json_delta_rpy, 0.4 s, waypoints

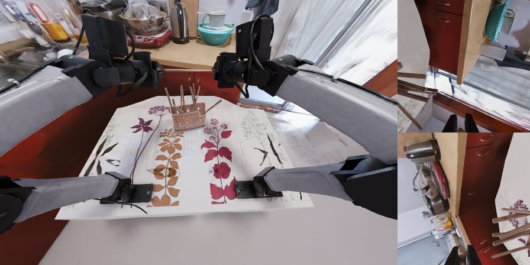R 371 -88 347, 86 33 -39, -41 0 -91, 9. L 371 118 347, 82 -43 -37, 42 0 91, 10. Camera -74 -2 563, 58 -4 -82, -4 -100 3

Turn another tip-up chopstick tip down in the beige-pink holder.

{"right": {"position": {"x": -4.0, "y": -0.4, "z": 1.2}, "rotation": {"roll": -0.5, "pitch": 0.2, "yaw": 0.7}, "grip": 0.51}, "left": {"position": {"x": -0.9, "y": -0.2, "z": -2.0}, "rotation": {"roll": 0.1, "pitch": 0.5, "yaw": 0.0}, "grip": 0.00}}
